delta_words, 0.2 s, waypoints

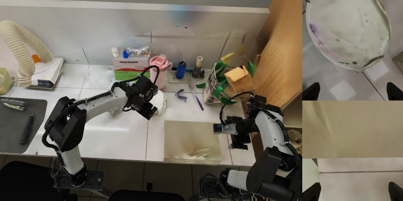R 349 779 302, -20 98 4, 5 -3 100, 94. L -26 790 449, 26 93 25, 76 -4 -64, 94. Camera 884, 0 85 53, 100 0 0

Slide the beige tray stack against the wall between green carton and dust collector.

R left 4 down 2 near 7 tipnear 1 tipleft 2 L left 6 up 5 away 9 tipaway 2 ccw 1 tipleft 1
